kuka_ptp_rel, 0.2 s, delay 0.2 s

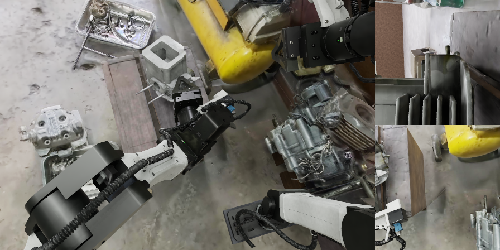R joints -13 77 97 -83 -7 -11, 279 -313 627, 46 1 -89, -1 -100 -2, 94. L joints -63 127 73 22 -53 57, 355 -132 399, 94 -9 -32, -33 -7 -94, 55. Camera 50 20 1025, 31 -21 -93, -26 -96 13

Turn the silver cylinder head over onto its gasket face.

L: PTP_REL {A1 -0.19, A2 1.15, A3 0.09, A4 1.14, A5 -0.58, A6 0.73}
L: GRIP(18.4)
